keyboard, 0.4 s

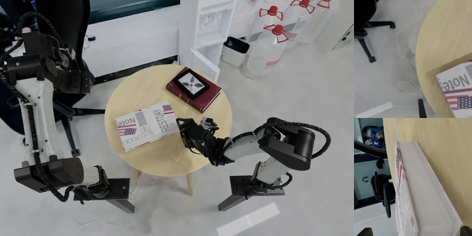R 34 821 417, -54 43 73, 25 90 -35, 70. L -326 587 450, 0 87 49, 100 -1 1, 94. Camera 899, 2 87 49, 100 -2 0

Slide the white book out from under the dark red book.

R> d6 r67 s10 k4 l3 z24
